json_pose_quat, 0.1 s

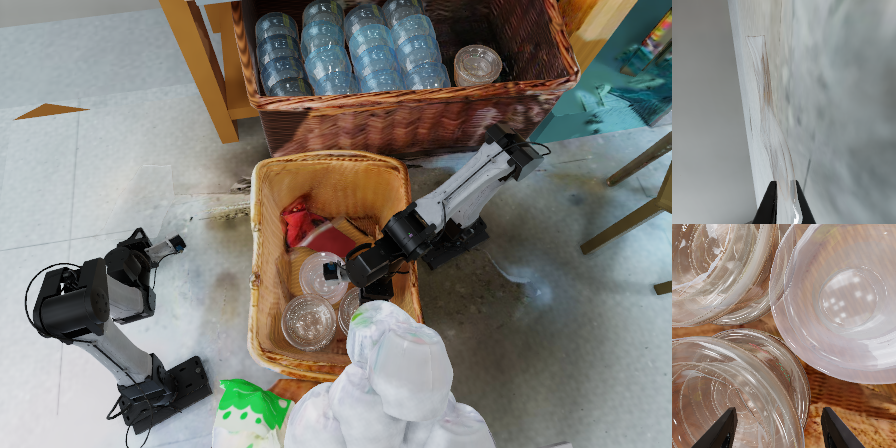R -44 -100 130, -9 38 -92, 86 -43 -26, 60. L 392 317 40, 91 -19 -37, -36 9 -93, 11. Camera -210 61 1079, 33 -18 -92, -48 -88 0
{"right": {"position": [-0.044, -0.100, 0.130], "rotation": [0.188, -0.845, -0.497, -0.059], "gripper": 0.060}, "left": {"position": [0.392, 0.317, 0.040], "rotation": [0.355, -0.519, 0.646, -0.433], "gripper": 0.011}}

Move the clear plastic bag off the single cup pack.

{"right": {"position": [-0.044, -0.102, 0.127], "rotation": [0.178, -0.847, -0.498, -0.058], "gripper": 0.061}, "left": {"position": [0.389, 0.317, 0.033], "rotation": [0.342, -0.527, 0.652, -0.425], "gripper": 0.000}}
